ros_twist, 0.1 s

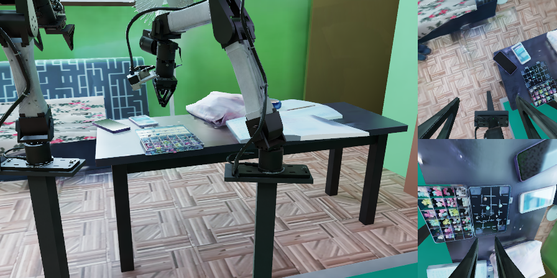R 269 19 122, 12 14 -98, 91 38 16, 25. L 273 355 296, 45 -2 -89, 1 -100 3, 92. Camera -906 -213 393, 95 7 -32, 7 -100 0

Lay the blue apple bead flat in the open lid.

finished: true
